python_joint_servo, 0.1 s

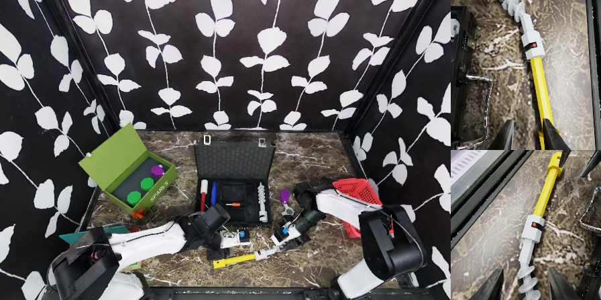R joints 18 93 48 -59 -40 -111, 164 -140 61, -35 58 -74, 85 52 0, 45. L joints -53 80 39 -21 17 31, 147 29 61, 2 -54 -84, -100 -4 -1, 32. Camera -114 51 893, 64 -1 -77, 0 -100 1
right.servo_j([0.310, 1.621, 0.838, -1.022, -0.704, -1.932])
right.gripper.move(0.045)
left.servo_j([-0.929, 1.396, 0.683, -0.364, 0.303, 0.540])
left.gripper.move(0.032)

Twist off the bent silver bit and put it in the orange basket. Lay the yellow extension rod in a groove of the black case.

right.servo_j([0.376, 1.610, 0.878, -1.029, -0.525, -1.931])
right.gripper.move(0.046)
left.servo_j([-0.987, 1.369, 0.636, -0.270, 0.230, 0.389])
left.gripper.move(0.039)
